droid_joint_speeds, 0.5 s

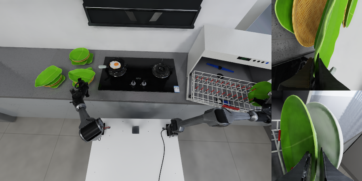R joints -89 120 -115 60 43 -85, 137 -875 195, 60 -73 -33, -66 -68 31, 11. L joints 36 60 -35 -67 28 -21, 296 397 107, 86 12 -50, 47 19 86, 3. Camera -177 6 865, 48 0 -88, 1 -100 1

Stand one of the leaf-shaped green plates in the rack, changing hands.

[-0.05, -0.10, 0.12, 0.05, 0.03, -0.06, 0.69, -0.36, -0.07, -0.12, -0.08, -0.06, -0.03, 1.00]
